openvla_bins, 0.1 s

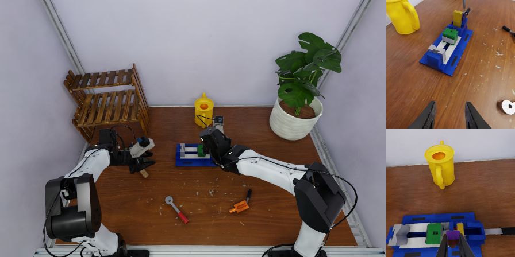R 86 40 883, -2 -31 95, 100 3 3, 14. L -168 121 871, 77 10 63, 39 71 -59, 37. Camera 882, -1 -63 -78

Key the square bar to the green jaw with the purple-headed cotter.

125 130 132 132 130 126 0 128 128 128 128 128 128 102
